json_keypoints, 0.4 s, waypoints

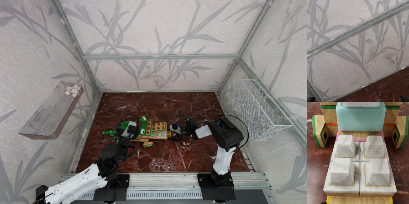R 287 -54 30, 6 92 -40, 100 -6 1, 63. L 231 184 322, 98 -14 16, -5 -90 -44, 79. Camera -116 56 886, 64 0 -77, -1 -100 -1
{"right": {"points": [280.5, -163.8, 78.0, 245.7, -51.6, 29.8, 328.9, -56.3, 30.8]}, "left": {"points": [114.2, 200.6, 302.7, 228.9, 139.8, 300.7, 234.1, 228.7, 344.1]}}

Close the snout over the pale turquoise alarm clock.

{"right": {"points": [278.9, -160.0, 102.6, 247.6, -49.5, 51.1, 323.6, -54.5, 50.6]}, "left": {"points": [114.3, 200.6, 302.5, 228.9, 140.0, 300.3, 234.1, 228.3, 343.6]}}
